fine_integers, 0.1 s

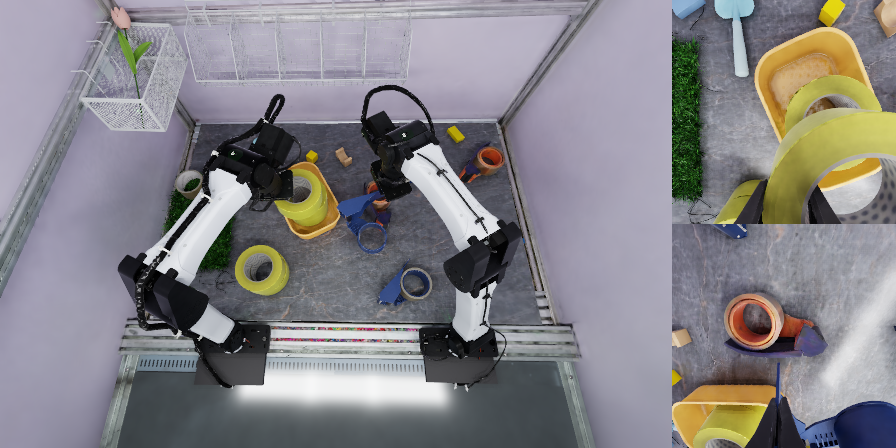R 369 -109 178, 15 -2 -99, -92 -38 -13, 3. L 357 175 197, 34 4 -94, 8 -100 -2, 28. Camera 0 0 851, 38 3 -93, 2 -100 -3
36928,-10872,17782,-25429,17167,-2073,273,35730,17477,19655,-30600,-1176,-5403,2782

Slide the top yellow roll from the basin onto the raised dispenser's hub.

36903,-10857,17753,-25431,17167,-2071,0,31527,16793,23192,-30705,-1404,-6362,0
